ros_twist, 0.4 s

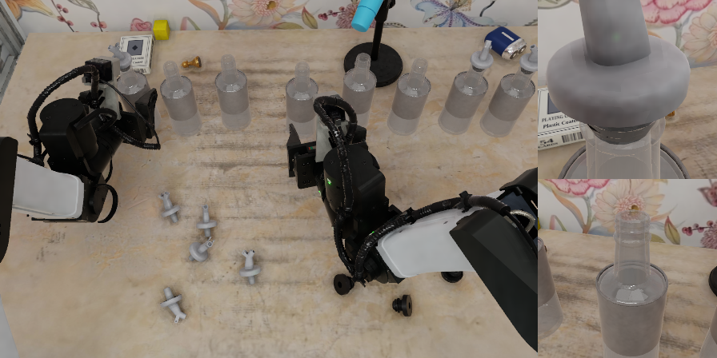R 454 -32 105, 96 24 -17, 24 -97 0, 68. L 543 272 87, 96 -21 -17, -21 -98 0, 67. Camera -8 0 705, 52 5 -85, 3 -100 -4

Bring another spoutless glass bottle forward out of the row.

right_twist: {linear: {x: 0.117, y: 0.041, z: -0.032}, angular: {x: -0.03, y: 0.03, z: 0.02}}
right_gripper: {position: 0.070}
left_twist: {linear: {x: -0.036, y: 0.006, z: 0.030}, angular: {x: 0.00, y: -0.06, z: -0.01}}
left_gripper: {position: 0.069}
